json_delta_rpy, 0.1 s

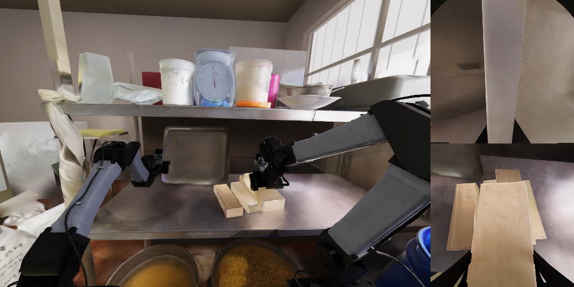R 319 -232 129, 67 4 -74, 9 -100 3, 76. L 653 250 124, 94 -33 7, -33 -94 0, 5. Camera -249 -4 424, 98 -5 -19, -5 -100 2

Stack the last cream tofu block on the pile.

{"right": {"position": {"x": 5.8, "y": 10.7, "z": 5.9}, "rotation": {"roll": 0.3, "pitch": -1.1, "yaw": 0.7}, "grip": 0.80}, "left": {"position": {"x": 0.0, "y": -0.4, "z": 0.1}, "grip": 0.00}}
